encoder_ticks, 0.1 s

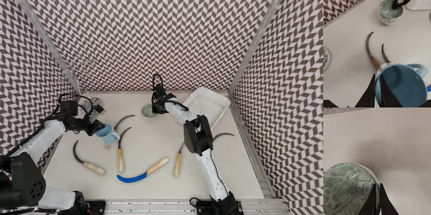R joints 28 143 127 -46 1 23, 531 -28 57, 42 20 -88, 12 -98 -17, 8. L joints 8 89 64 -39 31 45, 365 270 142, 43 -46 -78, -70 -72 3, 11. Camera -42 -57 798, 63 1 -78, 0 -100 -1
2366,3670,3498,1528,2062,2310,8,2143,3055,2774,1599,2401,2556,11

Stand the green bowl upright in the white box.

2371,3619,3535,1452,2081,2336,0,2100,3052,2775,1616,2385,2523,0
